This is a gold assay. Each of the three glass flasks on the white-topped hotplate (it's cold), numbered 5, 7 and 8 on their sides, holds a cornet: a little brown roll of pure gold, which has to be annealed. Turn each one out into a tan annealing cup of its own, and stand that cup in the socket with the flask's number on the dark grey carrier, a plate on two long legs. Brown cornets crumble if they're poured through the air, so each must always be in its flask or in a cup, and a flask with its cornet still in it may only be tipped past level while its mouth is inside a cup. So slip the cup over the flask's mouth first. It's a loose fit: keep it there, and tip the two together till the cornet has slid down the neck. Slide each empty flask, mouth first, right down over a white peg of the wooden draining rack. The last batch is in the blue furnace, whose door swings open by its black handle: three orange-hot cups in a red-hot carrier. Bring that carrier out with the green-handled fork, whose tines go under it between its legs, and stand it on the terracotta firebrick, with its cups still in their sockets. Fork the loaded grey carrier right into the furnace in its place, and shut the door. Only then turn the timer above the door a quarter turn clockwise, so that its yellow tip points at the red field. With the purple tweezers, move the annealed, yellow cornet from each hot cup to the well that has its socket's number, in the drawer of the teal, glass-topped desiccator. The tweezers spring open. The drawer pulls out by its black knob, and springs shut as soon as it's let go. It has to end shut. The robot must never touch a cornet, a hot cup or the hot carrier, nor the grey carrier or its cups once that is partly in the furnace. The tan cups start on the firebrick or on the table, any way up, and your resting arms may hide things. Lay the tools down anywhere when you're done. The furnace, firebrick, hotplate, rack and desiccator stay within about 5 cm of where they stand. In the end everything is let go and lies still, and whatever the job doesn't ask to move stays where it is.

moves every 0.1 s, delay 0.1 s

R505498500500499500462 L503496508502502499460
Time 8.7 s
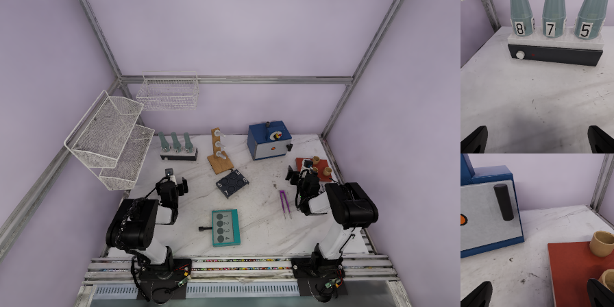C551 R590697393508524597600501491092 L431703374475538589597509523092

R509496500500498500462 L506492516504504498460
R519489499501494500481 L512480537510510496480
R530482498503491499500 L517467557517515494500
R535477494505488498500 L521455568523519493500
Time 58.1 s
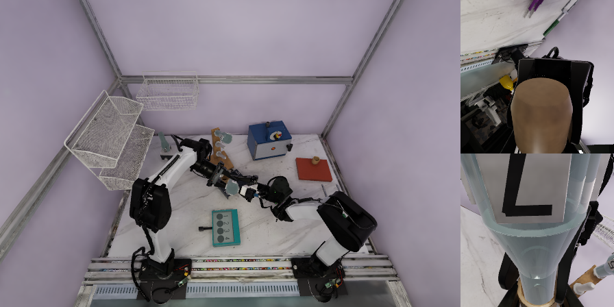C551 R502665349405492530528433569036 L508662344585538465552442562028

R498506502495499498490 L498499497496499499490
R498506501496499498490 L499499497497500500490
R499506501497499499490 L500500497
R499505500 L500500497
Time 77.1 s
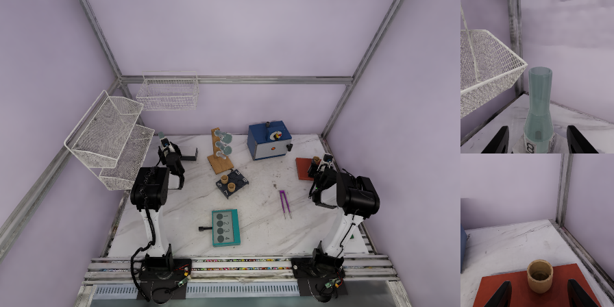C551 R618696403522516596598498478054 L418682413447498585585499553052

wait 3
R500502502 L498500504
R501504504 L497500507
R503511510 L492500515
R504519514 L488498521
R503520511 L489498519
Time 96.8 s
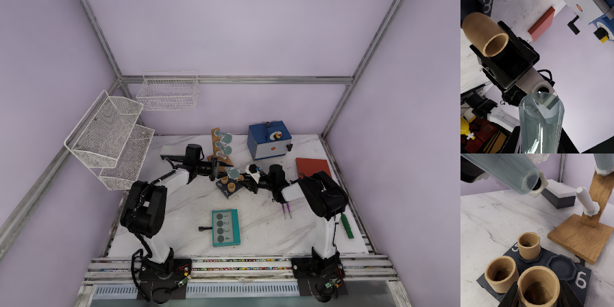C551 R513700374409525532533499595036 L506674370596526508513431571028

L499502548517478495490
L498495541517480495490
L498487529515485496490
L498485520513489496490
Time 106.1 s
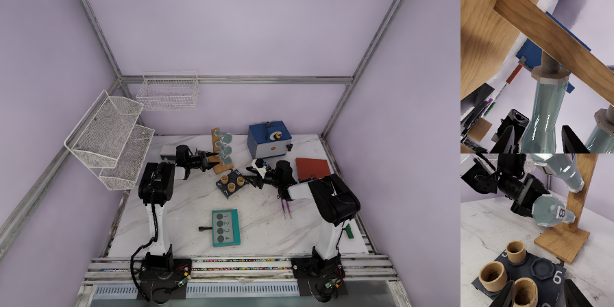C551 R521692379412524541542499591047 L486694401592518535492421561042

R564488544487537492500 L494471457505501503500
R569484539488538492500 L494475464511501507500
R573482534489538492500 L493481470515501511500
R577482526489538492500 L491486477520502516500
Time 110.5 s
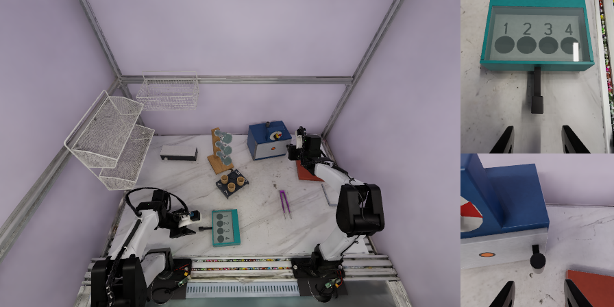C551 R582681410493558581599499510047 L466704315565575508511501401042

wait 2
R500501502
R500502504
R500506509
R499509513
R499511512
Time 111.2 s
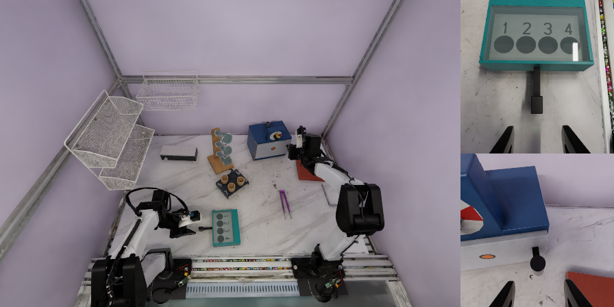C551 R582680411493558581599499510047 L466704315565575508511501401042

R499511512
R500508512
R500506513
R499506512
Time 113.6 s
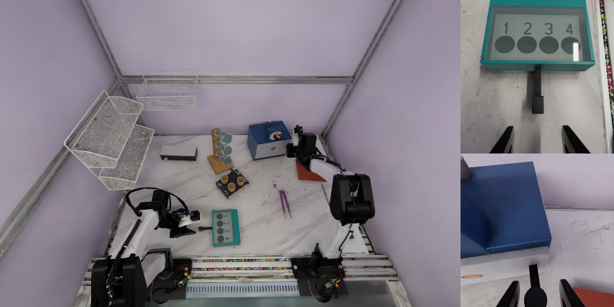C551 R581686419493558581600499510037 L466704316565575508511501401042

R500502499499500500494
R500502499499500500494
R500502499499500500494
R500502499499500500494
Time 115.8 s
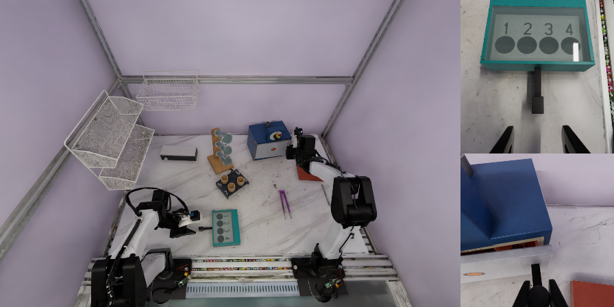C551 R581686416495557582600498507017 L466704316565575508511501401042

R497502459499508501500
R495502457498508501500
R494503456498509501500
R492504455498510501500
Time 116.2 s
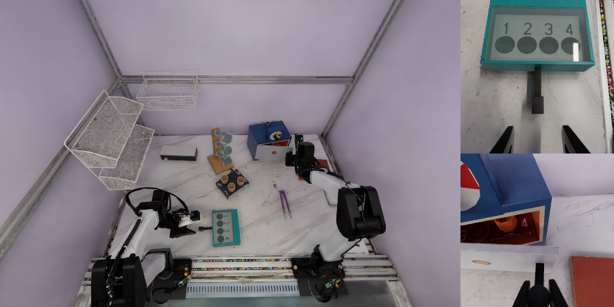C551 R579686404501557582600499500017 L466704316565575508511501401042

R488504454498510501500
R485505453498510501500
R482505455498510500500
R479505456498510500500
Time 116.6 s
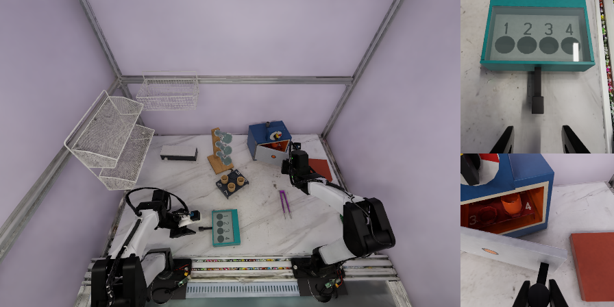C551 R574686392508558581600499492017 L466704316565575508511501401042

R476505460498509500500
R473505462498508500500
R470504465498507501500
R467504468498505501500
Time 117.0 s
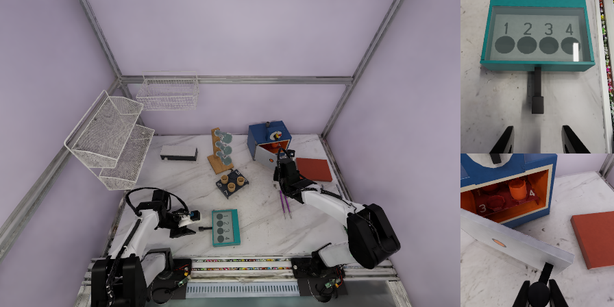C551 R567686383515558580598498483017 L466704316565575508511501401042

R465504472498504501500
R465503477498504500500
R466503483498504500500
R468502487498503500500
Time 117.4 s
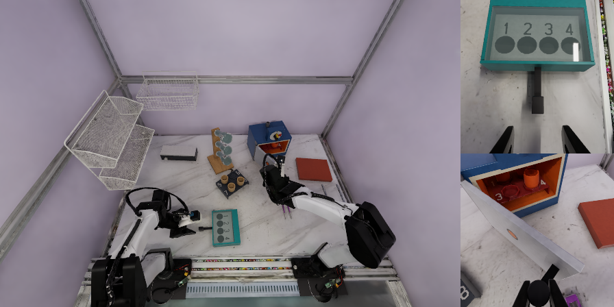C551 R554686375520557579597498477017 L466704316565575508511501401042

R476502491
R477502493
R479502495498499500500
R477501495
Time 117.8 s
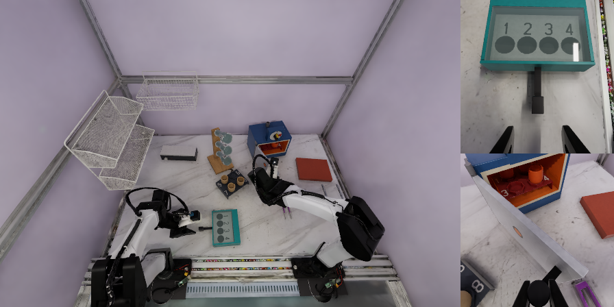C551 R548687373523558578596498472017 L466704316565575508511501401042

R480501496499497501500
R483501498499496501500
R485501500499496501500
R482500500499496501500
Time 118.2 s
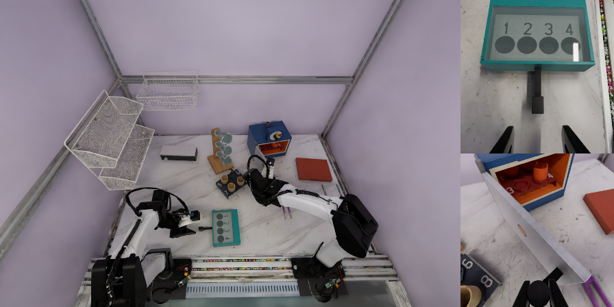C551 R545687372524558578596498472017 L466704316565575508511501401042

R480500500499495501500
R481500501500495501500
R483500502500495501500
R486500502500496501500
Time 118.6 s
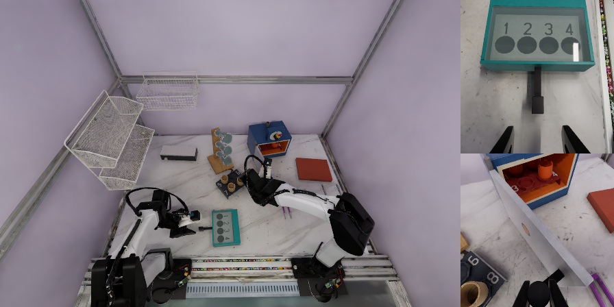C551 R542687372523559578596498473017 L466704316565575508511501401042

R487500502500496501500
R489500502500497501500
R491500502500497501500
R491500502500497501500
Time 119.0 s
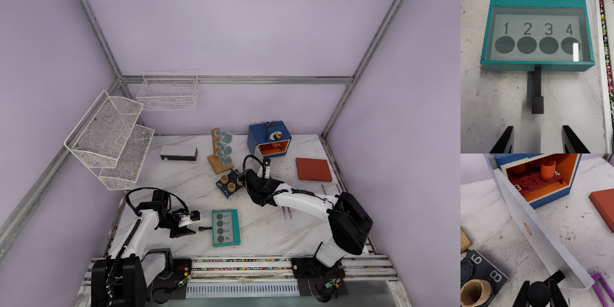C551 R540687371522559578596498473017 L466704316565575508511501401042

R491500502500497501500
R491500502500497501500
R491500502500497501500
R492500502500497501515
R492500502500497501515
R494500502500497500509
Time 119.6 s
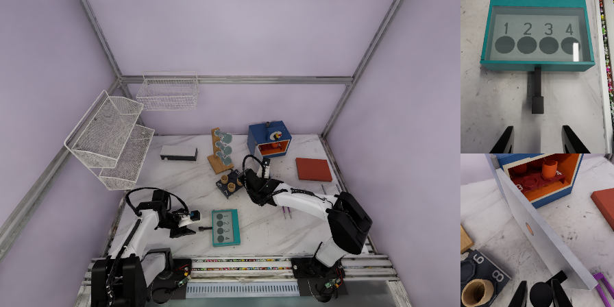C551 R539687372521559578597500474027 L466704316565575508511501401042

R498500500
hold
hold
hold
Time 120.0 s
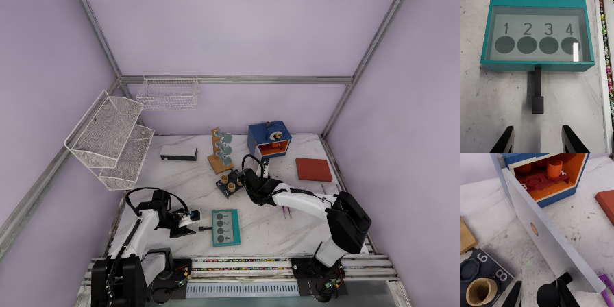C551 R538687372520559578597499476031 L466704316565575508511501401042

hold
hold
hold
R500495496500500500515
R499489494500500500515
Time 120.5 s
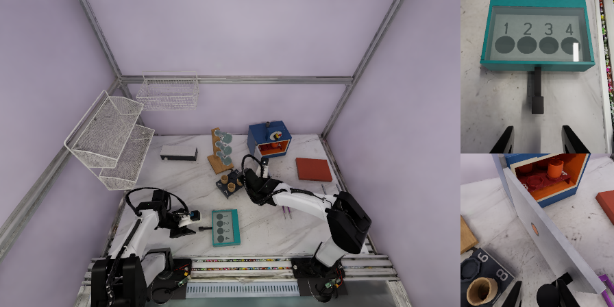C551 R538687372520559578597499476031 L466704316565575508511501401042

R504477489499500499507
R512466486498501498500
R528465490494502496500
R541468494491502494500
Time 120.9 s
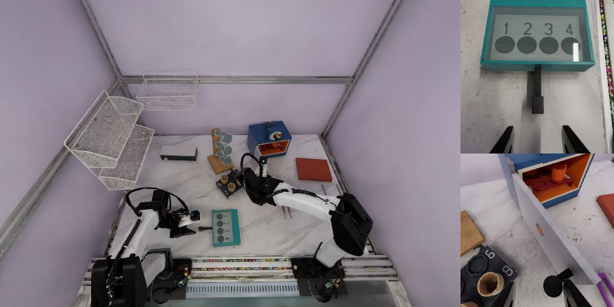C551 R536681370518559579598499479046 L466704316565575508511501401042

R548477497487502492500
R554484497484501491500
R552486493483499491500
R551486490483498492500
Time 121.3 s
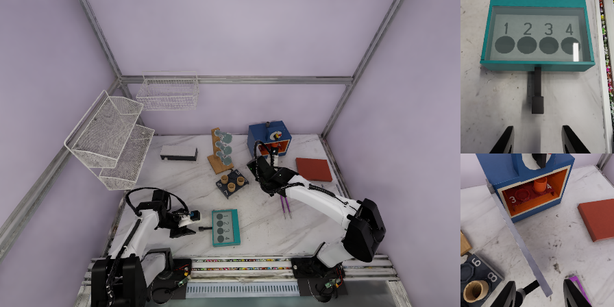C551 R548673372522565573597494476046 L466704316565575508511501401042

R539489489486497494500
R539490486486497495500
R541491483485497496500
R547488482484497496500
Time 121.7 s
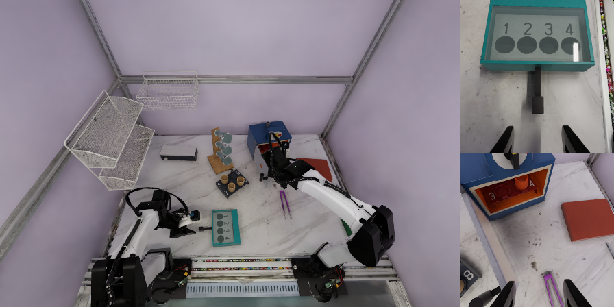C551 R559669372524571566597488478046 L466704316565575508511501401042

R549489480484497498500
R548493477483495499500
R541499476484495499500
R538505476483494500500
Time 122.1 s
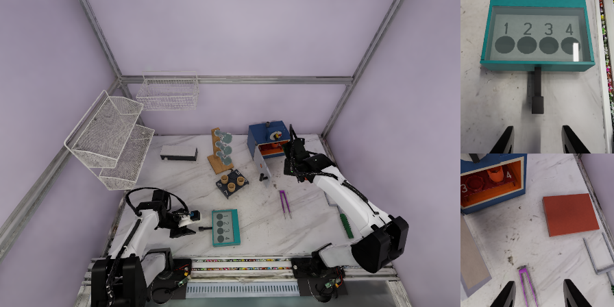C551 R576666370526579556596483479046 L466704316565575508511501401042

R538508476484493502500
R531507479486494503500
R529512480488493504500
R528520480488492505500
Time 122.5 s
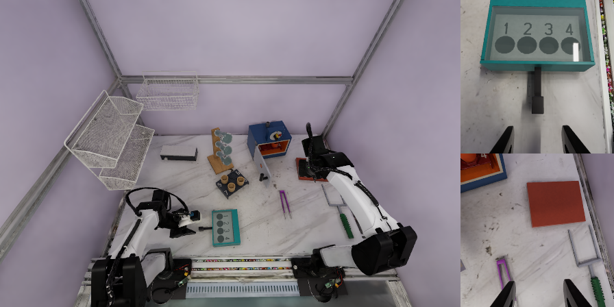C551 R588667367524585547597482484046 L466704316565575508511501401042

R524521481489493505500
R525526482490493506500
R522528485492492507500
R522527487494493507500
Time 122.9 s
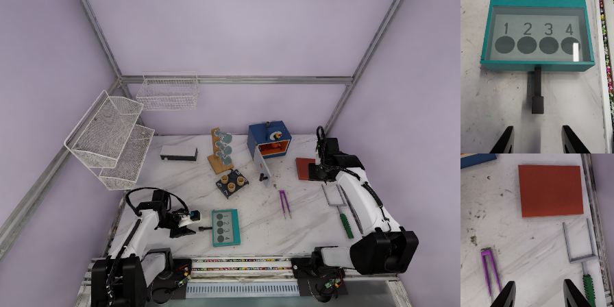C551 R597674363518590539598485489046 L466704316565575508511501401042

R522527487496492508500
R522527488498491509500
R519524487499492508500
R518524486501492508500
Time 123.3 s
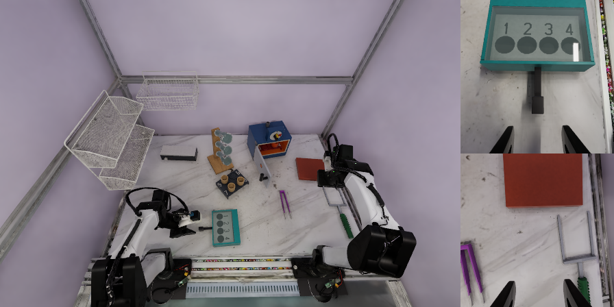C551 R608682360512593535599490492046 L466704316565575508511501401042

R518524485503491509500
R515521485503493509500
R515520484505492508500
R515521483507491509500
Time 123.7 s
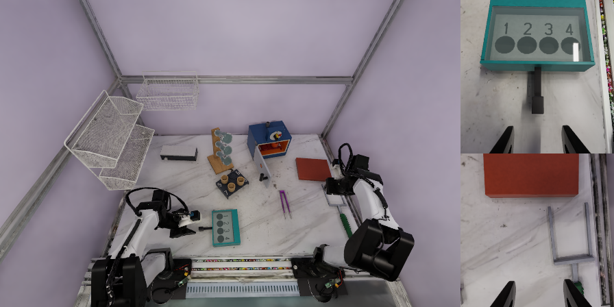C551 R616690356505593536600496496046 L466704316565575508511501401042

R511518484506492508500
R511518482508492507500
R511518481511491507500
R506516483509493507500
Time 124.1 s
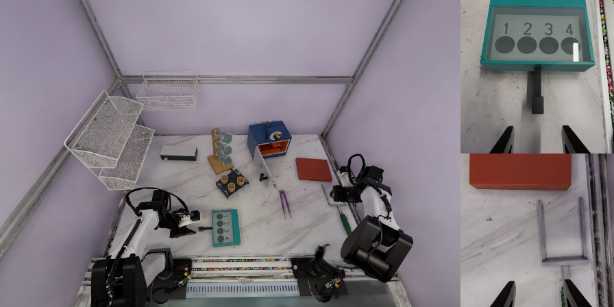C551 R623695352500591540600501499046 L466704316565575508511501401042

R507514481511494505500
R506514481514492505500
R508517474517494504500
R506515475517494503500
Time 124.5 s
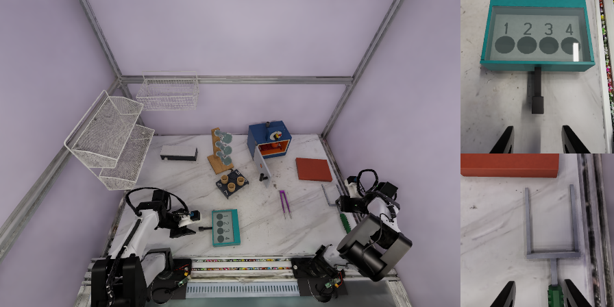C551 R631702344496587549600504501046 L466704316565575508511501401042

R499508485516493501500
R496503489516493500500
R495502490515494500500
R493503488514496501500
